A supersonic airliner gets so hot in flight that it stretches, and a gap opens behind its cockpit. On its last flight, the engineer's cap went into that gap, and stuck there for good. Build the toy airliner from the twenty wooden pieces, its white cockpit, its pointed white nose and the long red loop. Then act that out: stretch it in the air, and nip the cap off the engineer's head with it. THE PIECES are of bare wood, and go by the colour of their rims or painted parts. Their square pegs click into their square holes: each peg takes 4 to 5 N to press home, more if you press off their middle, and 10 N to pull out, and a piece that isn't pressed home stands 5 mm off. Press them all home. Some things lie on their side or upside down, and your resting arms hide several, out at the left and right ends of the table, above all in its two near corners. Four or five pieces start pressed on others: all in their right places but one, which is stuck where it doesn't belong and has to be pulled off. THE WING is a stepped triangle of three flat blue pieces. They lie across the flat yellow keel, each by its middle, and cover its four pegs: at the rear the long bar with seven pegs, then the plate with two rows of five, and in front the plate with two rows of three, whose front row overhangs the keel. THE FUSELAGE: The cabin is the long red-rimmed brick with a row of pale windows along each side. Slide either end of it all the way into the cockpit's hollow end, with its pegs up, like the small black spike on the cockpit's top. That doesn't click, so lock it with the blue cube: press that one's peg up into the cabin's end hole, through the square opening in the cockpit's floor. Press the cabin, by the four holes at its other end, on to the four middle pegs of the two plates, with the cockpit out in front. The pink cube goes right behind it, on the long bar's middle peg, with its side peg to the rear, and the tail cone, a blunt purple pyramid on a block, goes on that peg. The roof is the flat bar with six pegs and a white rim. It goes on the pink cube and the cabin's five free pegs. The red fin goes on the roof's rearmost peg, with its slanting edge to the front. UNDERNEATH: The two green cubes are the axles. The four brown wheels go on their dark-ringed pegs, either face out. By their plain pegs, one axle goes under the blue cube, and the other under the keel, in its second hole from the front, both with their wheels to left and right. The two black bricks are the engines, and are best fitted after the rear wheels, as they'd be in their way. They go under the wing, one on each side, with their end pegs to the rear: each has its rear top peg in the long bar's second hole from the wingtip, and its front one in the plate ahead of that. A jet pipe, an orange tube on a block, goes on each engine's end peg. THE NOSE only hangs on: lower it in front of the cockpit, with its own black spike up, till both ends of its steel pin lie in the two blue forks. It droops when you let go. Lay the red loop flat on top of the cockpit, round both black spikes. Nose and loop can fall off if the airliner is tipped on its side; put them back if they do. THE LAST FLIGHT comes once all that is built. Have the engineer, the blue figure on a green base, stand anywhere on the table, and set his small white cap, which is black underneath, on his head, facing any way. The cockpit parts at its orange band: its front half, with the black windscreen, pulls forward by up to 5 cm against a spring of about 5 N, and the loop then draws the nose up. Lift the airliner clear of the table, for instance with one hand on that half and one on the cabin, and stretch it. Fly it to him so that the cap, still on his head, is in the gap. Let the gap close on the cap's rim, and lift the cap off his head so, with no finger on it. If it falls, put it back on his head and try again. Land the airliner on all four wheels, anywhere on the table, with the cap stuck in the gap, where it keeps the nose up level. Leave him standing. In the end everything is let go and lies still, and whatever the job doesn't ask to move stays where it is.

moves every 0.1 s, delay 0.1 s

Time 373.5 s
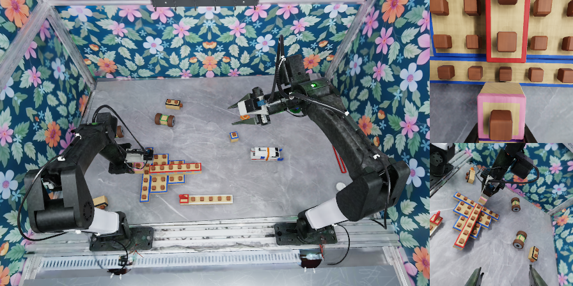C559 R513641358410544499475450583043 L427704347520598504506502400032

L510499499500501494490
L511498499500502494490
L511498498500501494490
L511497498500501494490
L510497498500501494490
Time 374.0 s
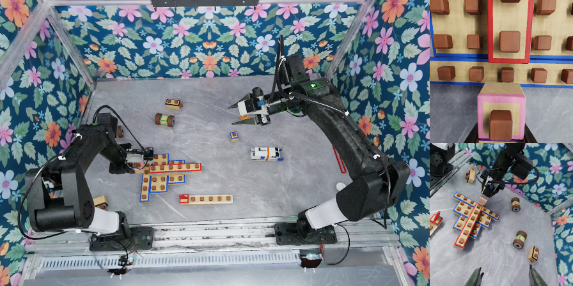C559 R513641358410544499475450583043 L427705347520598504506503400032

L510496498500501494490
L510496498500501494490
L511496498500501494490
L511496498500501494490
L511497498500501494490
L510496498500501494490
L510496498500501494490
L510496498500501494490
L511496497500501494490
L511496497500501494490
L509497497499501495490
L508497498500501496490
L507496498500501496490
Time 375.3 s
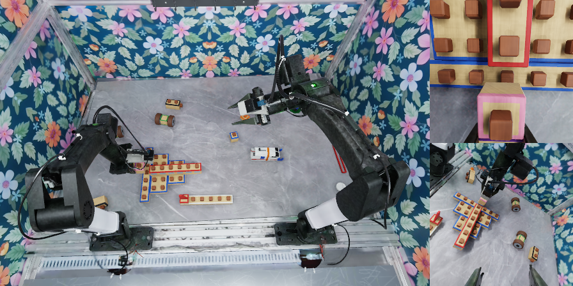C559 R513641358410544499475450583043 L428705347522597504506503400032

L507496498500501496490
L507497498500501496490
L507496498500501496490
L507497498500501496490
L507497498500501496490
L507497498500501496490
L507497498500501496490
L507497498500501497490
L506497498500501497490
L504497498
L503497498
L503498498
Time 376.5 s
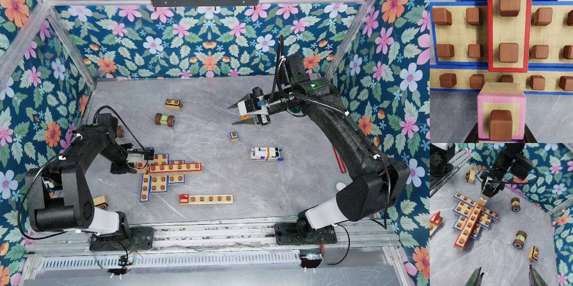C559 R513641358410544499475450583043 L429705347524597504505503400032

L502498498
L504500498499501499490
L505502499
L506503499
L506503499
L505504499
L504503500
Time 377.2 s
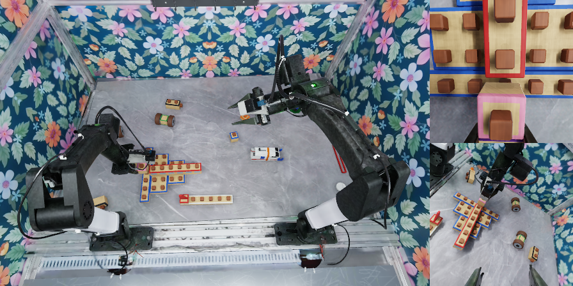C559 R513641358410544499475450583043 L430705347524597504504503400032

L504503500
L504502501
L504502501
L503502500
L502502500
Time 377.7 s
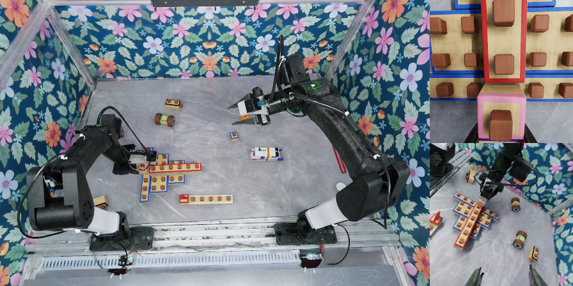C559 R513641358410544499475450583043 L431706347524597504503503400032

L502501500
L502501500
L502501500
L502501500
L502501500
L502501500
L502501500
hold
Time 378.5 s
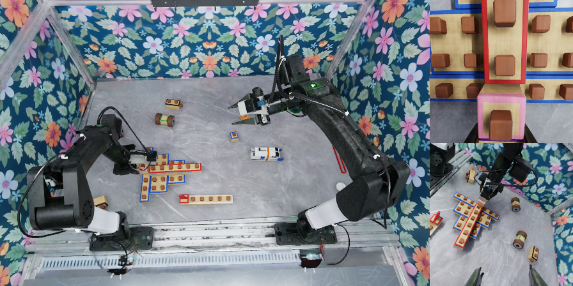C559 R513641358410544499475450583043 L431706347525597504504503400032

hold
hold
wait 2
L500501499
L500502499
L500502499
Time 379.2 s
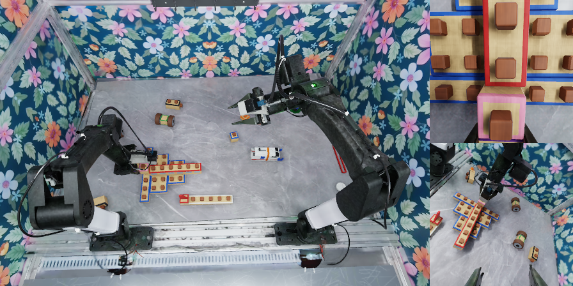C559 R513641358410544499475450583043 L432707347525597503505502400032

hold
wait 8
L500503499498500500490
L500506498497500500490
L500508497496500500490
L499509497495500500490
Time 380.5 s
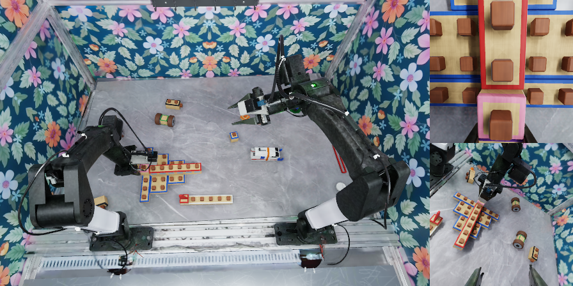C559 R513641358410544499475450583043 L432708346526597502504501400032

L499509497495500500490
L500509496495500500490
L499507496495500500490
L499507496496500500490
L499506496496500500490
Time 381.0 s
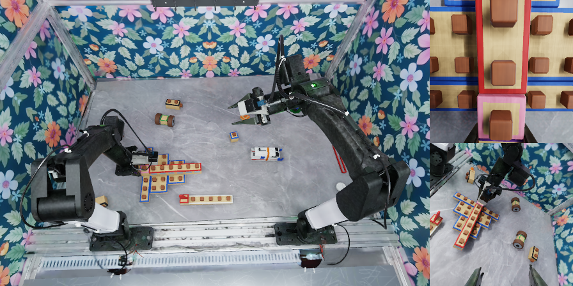C559 R513641358410544499475450583043 L432710346526597499505497400032

L499502497499501501490
L499497499502501501490
L499497499
L499497499
L499497499
L499498499
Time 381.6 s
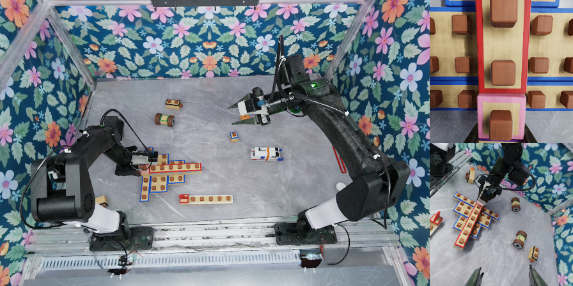C559 R513641358410544499475450583043 L432709346526597499505498400032

hold
hold
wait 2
L498504498
L497508496501501502490
L497507496
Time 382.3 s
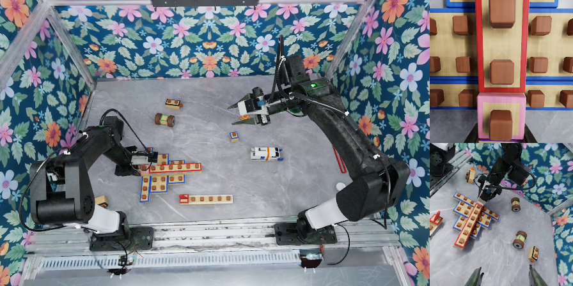C559 R513641358410544499475450583043 L432709346526597501505500400032

L496509495499500503490
L495510493496500503490
L495512492495500504490
L493513490494500505490
L492515488493500506490
L492516487493500506490
L493516487493500505490
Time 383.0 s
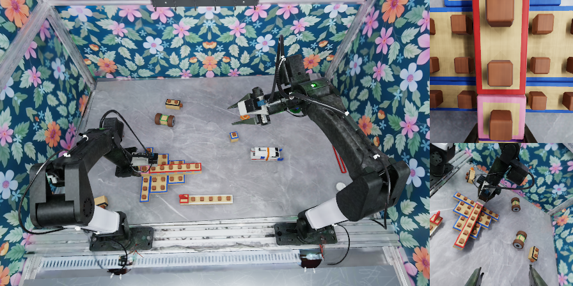C559 R513641358410544499475450583043 L432710346525597503504502400032

L493514487493500505490
L493514487493500505490
L493514487493500505490
L493514487493500505490
L493514487493500505490
L493514487493500505490
L493514487493500505490
L495511491495500504490
L497508494497500502490
L499504497498500501490
L500501501500500500490
L499501500500500500522
L499501500500500501522
L499501500500500501520
hold
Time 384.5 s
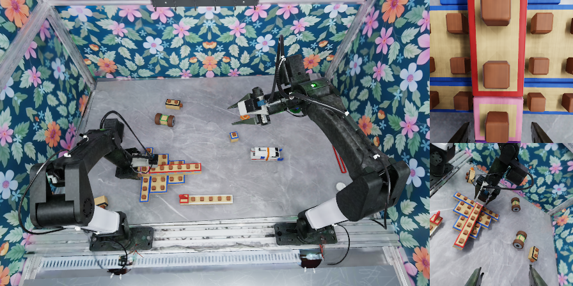C559 R513641358410544499475450583043 L432711346525597502504501400052

L498499502
L498499502
L498499502
L498499502
L498499502
L498499502
L499499502
L499499502
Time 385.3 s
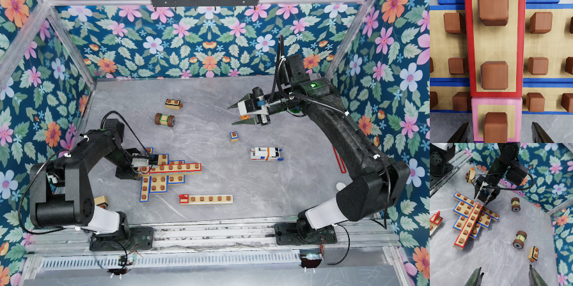C559 R513641358410544499475450583043 L432711345525597502504501400053

L499499502
L499499502
L499499502
L500499502
L500499502
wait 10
R504501499498503498500 L498491504502500500500
R509503498496505497500 L496483506504500500500
R515506499493509495500 L498476504503500501500
R519509500490513494500 L500474498
R522515500486516492500 L510474491496500502500
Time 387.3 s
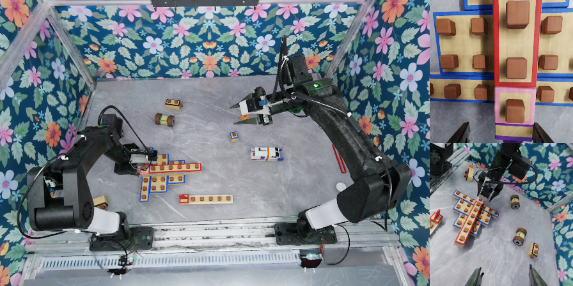C559 R515641358411545502478452585043 L431705349524597508504507400053

R524519501483519491500 L519473487494500503500
R524519501483519491500 L530476482492500503500
R524518500484518492500 L534480479491498504500
R521516499485516493500 L532485478491496505500
R520516498486516493500 L532488476492495505500
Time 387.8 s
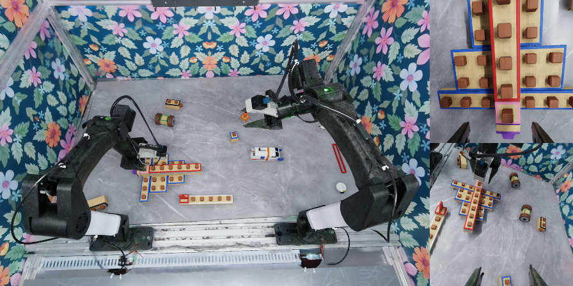C559 R523645359417554512491466594043 L442695347521598505499505400053

R520516498486516493500 L531488476493494506500
R521516497486516493500 L531488475494494506500
R522515497486517493500 L532493477494493507500
R522516496486517494500 L532500478494493509500
R521516496487516494500 L529507480493493510500
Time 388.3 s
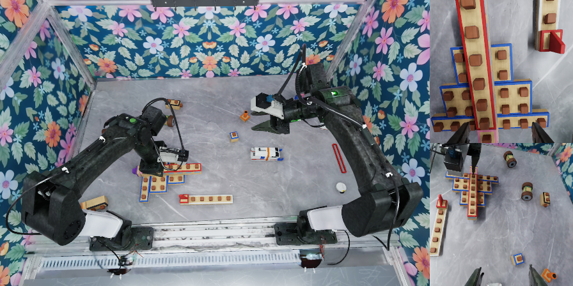C559 R530649359423561519506478597043 L458690339516599499497500400053

R521515495487516494500 L530512485495493509500
R520515495487516494500 L532514490498493507500
R521515495487517495500 L536513493501493506500
R516513495490513496500 L526509499503494503500
R516512495490513496500 L526512498503494503500
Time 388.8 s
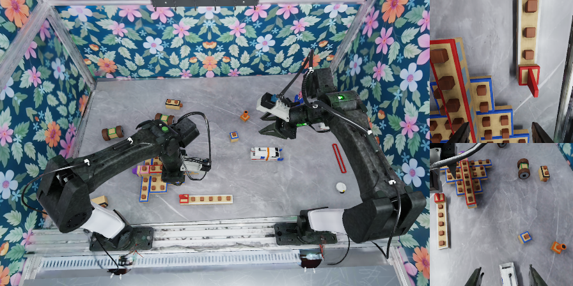C559 R537653358431568524522489597043 L473693333508600495497496400053

R517512495490513496500 L528515494503495503500
R520514494489515495500 L535520491503496504500
R515512494491512496500 L528516493502496503500
R516512493490513496500 L526516494503495503500
R518513492489515496500 L528517491504495502500
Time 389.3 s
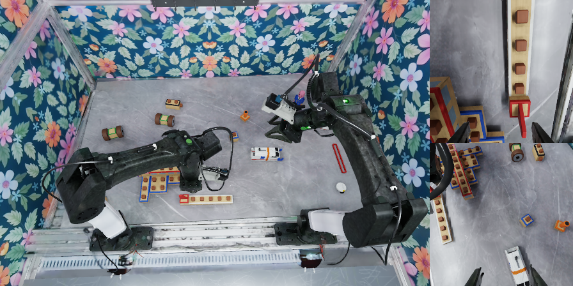C559 R542656357437573526534496594043 L484698329504600498498498400053

R520514492489516495500 L529520489504496502500
R523516491488519495500 L523524485502497503500
R526517491486521494500 L515525486501497503500
R530520493485524494500 L509523492501496503500
R531521494485525493500 L504522495501497503500
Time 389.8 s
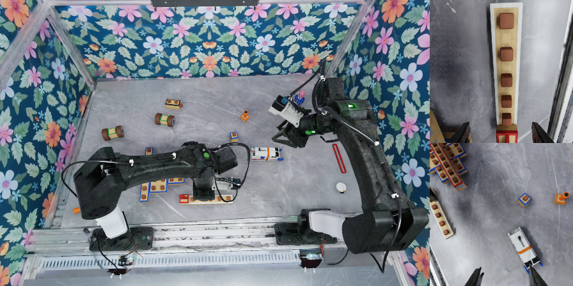C559 R549660355446579529552503585043 L494704323502600500499500400053

R531525497483525493500 L498520498501497503500
R531527499483525493500 L495517499500498503500
R531529501482525493500 L495514499500499503500
R531531500481526493500 L496513499500499503500
R532528498483526493500 L495512499500499503500
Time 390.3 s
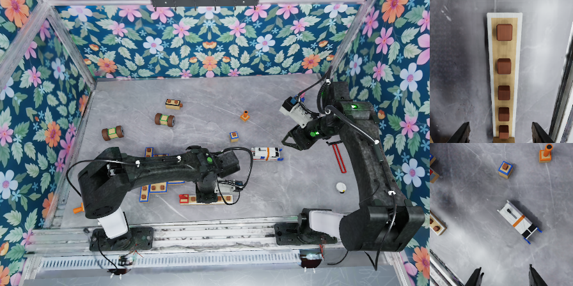C559 R560667355461588528574512566043 L495707323503600501501501400053

R533525496485526493500 L494512498500499504500
R533522494486526492500 L493512498499499504500
R532522493486526492500 L493512498499499504500
R532521491486526492500 L493512498499499504500
R533521490487526492500 L493512498499499504500
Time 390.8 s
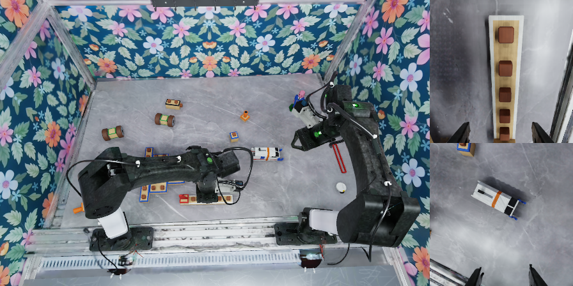C559 R571674355476594524591513540043 L496707323504600501501501400053

R533520488487526492500 L493511498499499504500
R531519488488525492500 L493512498499499504500
R523515490490519494500 L494510498499499504500
R521513490491518494500 L495507499500500503500
R520512489491516494500 L496506499
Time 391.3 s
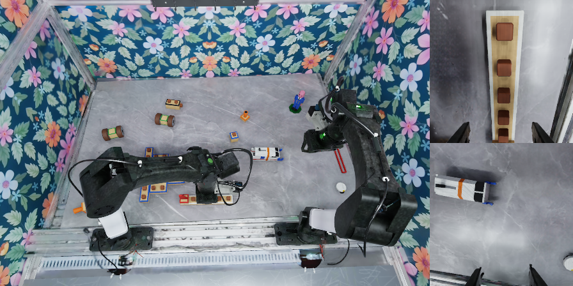C559 R581679353489598519599509513043 L495709323502600501502501400053

R519513489491516494500 L496506499
R517512489492514495500 L496506499
R515509492494512496500 L496506499
R514505493496511496500 L496506499
R513503495498511495500 L496506499
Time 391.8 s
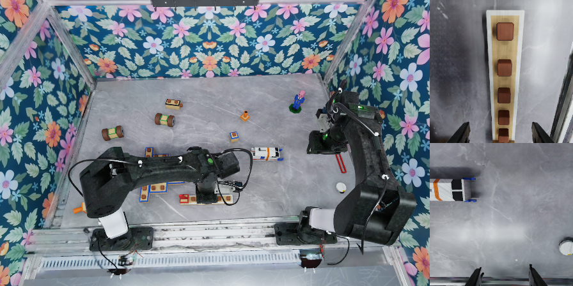C559 R586681351496599516600505498043 L495709323502600501502501400053

R511502496498509496500 L496506499
R511503495498508496500 L497504499
R511504494497508496500
R510504495497507496500
R507504495498505497500
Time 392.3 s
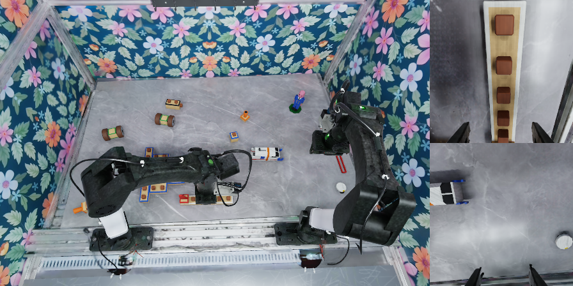C559 R589681351499599515599503490043 L494710322500600501502501400053

R506504495498504497500
R505503496498504498500
R505502497498503498500
R505502497498503498500
R505502497498503498500
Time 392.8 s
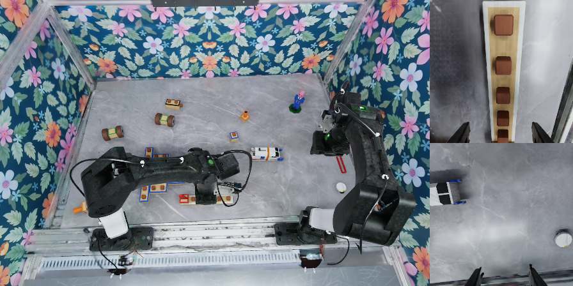C559 R589681351500599514599502488043 L494710322500600501501501400053

R505502497498503498500
R505502497498503498500
R505502497498503498500
R505502497498503498500
R504502497499502498500
R503502497
R501502498
R500502498
hold
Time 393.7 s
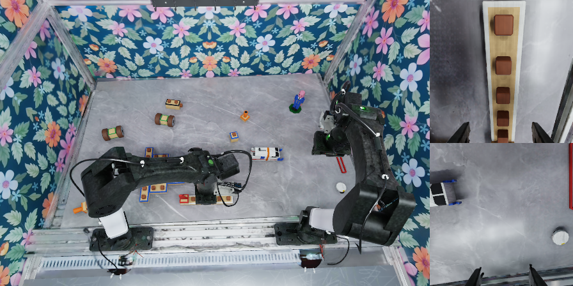C559 R590682350502599514599500486043 L494710322500600501501501400053

hold
hold
hold
hold
hold
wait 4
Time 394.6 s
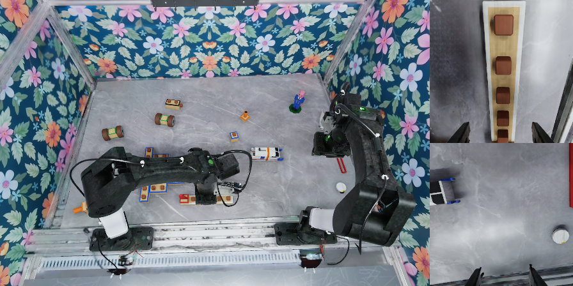C559 R590682350502599513599500486043 L494710322500600501501501400053

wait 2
L501508498499501500500
L501515497498501501500
L501517496497502501500
L502516497
L503512498
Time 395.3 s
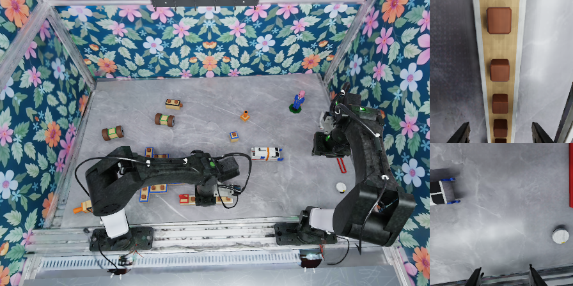C559 R590682350502599513599500486043 L493714322497600500501500400053

L504510499
L504507500500500498500
L505505502501500498500
L504505502
L503506501
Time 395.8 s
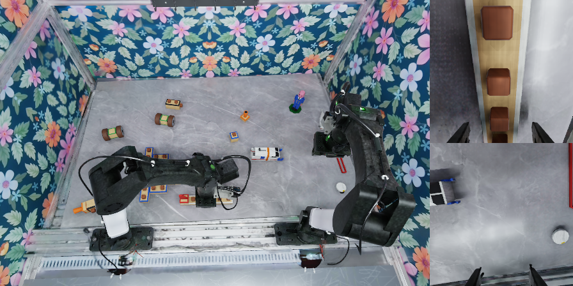C559 R590682350502599513599500486043 L494718322498600500501500400053

L502507501
L502506501
L502504501
L501503501
L501502500
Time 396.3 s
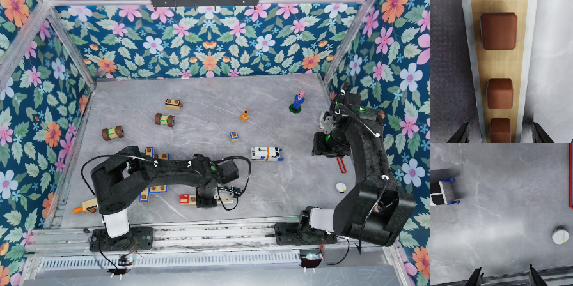C559 R590682350502599513599500486043 L494720322499600500501500400053

L501502500
hold
hold
hold
hold
L500501500500500500460
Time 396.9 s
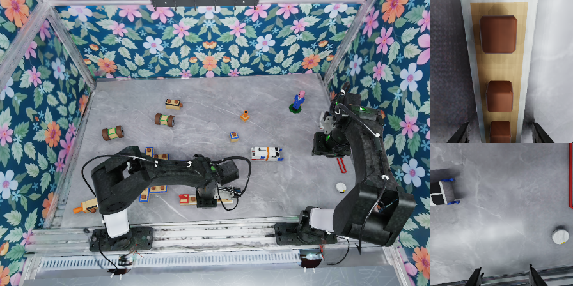C559 R590682350502599513599500486043 L494720322499600500501500400053

L500500500500500500460
L500500500500500500466
L499500500500500500469
L500500500500500500469
L500500500500500500469
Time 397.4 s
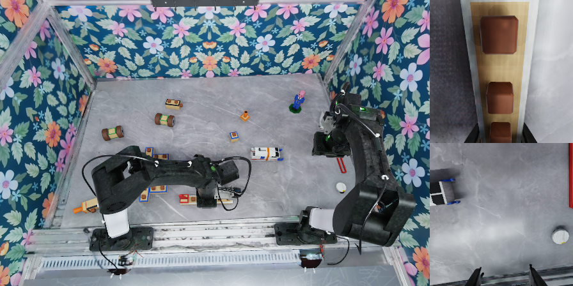C559 R590682350502599513599500486043 L494720322499600500501500400032

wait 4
L503490502501500498490
L506481503501500496490
L506471503501500496490
L506462504501500496490
L500451510502500495490
L492446515502500496490
L476449521
L464453528
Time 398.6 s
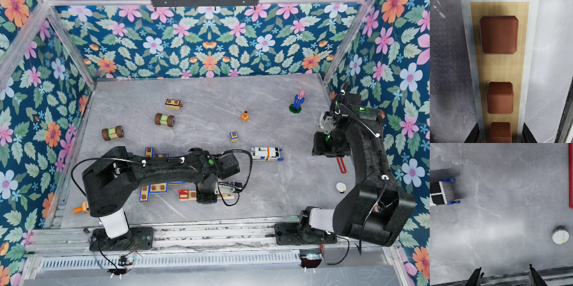C559 R590682350502599513599500486043 L494709324502600502501502400032

L456464527499501501490
L456472522499502501490
L458478518498504501490
L472483510499504500490
L474481512499504499490
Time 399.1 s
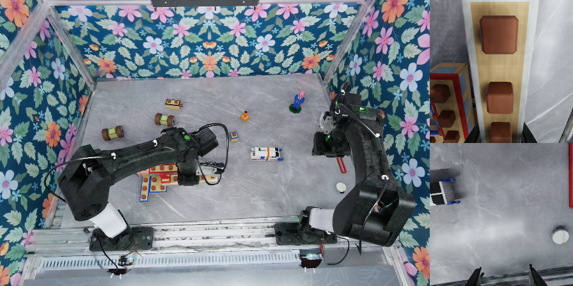C559 R590682350502599513599500486043 L479700335500600501506501400032

L474478516500504498490
L471473522500504496490
L469472524501503496490
L473474521502504495490
L476478515501505496490
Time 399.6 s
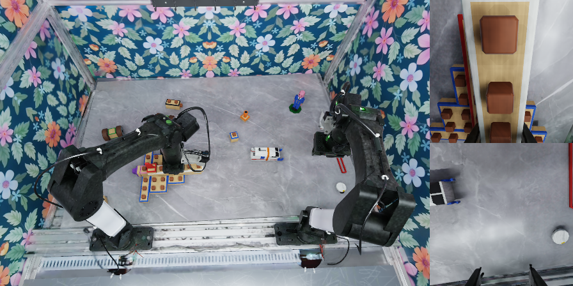C559 R590682350502599513599500486043 L466696343499600500507500400032

L485482508501505496490
L490489505500504497490
L493494503500504498490
L492497503
L492500502499501499490
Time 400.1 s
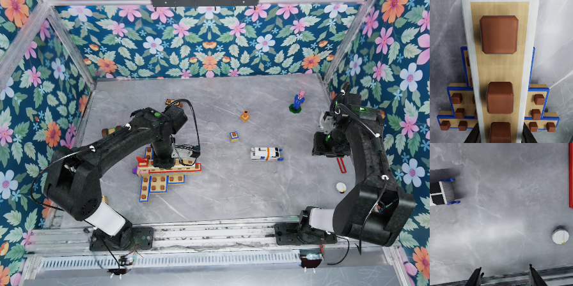C559 R590682350502599513599500486043 L460695347498600499504499400032

L493502502
L496503502
L497505502
L498505501
L499504501
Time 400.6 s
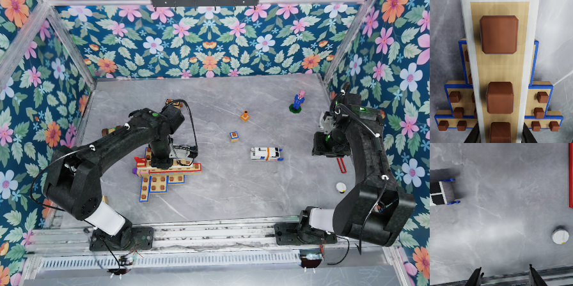C559 R590682350502599513599500486043 L458697347498600498504498400032

L500503502
L500501502
hold
hold
hold
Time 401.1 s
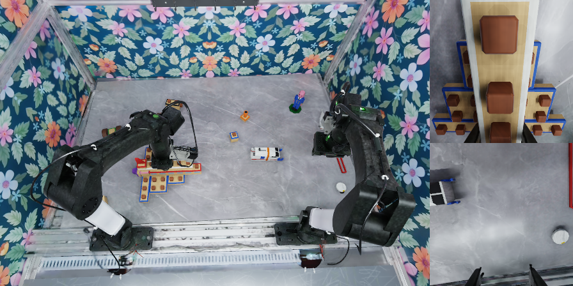C559 R590682350502599513599500486043 L458698347498600499504499400032

hold
hold
hold
hold
hold
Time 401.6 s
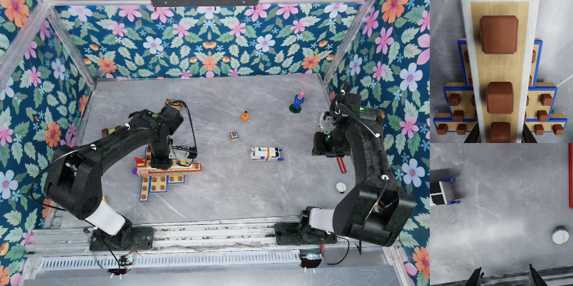C559 R590682350502599513599500486043 L458698347498600498504498400032

hold
hold
hold
L499502501
L498505502500501500490
L498505502
